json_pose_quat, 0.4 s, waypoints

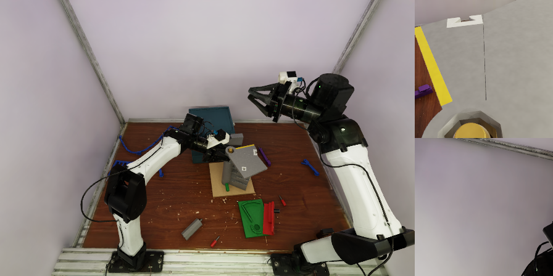R 351 -90 526, 52 85 -5, 15 -15 -98, 20. L 340 -37 241, -11 -93 -36, -99 14 -5, 43. Camera -110 35 874, 64 1 -77, 2 -100 0
{"right": {"position": [0.351, -0.090, 0.526], "rotation": [0.640, -0.715, 0.123, -0.252], "gripper": 0.020}, "left": {"position": [0.340, -0.037, 0.241], "rotation": [0.412, 0.531, -0.631, 0.386], "gripper": 0.043}}

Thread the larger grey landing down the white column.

{"right": {"position": [0.351, -0.089, 0.525], "rotation": [0.641, -0.714, 0.124, -0.251]}, "left": {"position": [0.342, -0.032, 0.191], "rotation": [0.405, 0.556, -0.625, 0.368], "gripper": 0.000}}
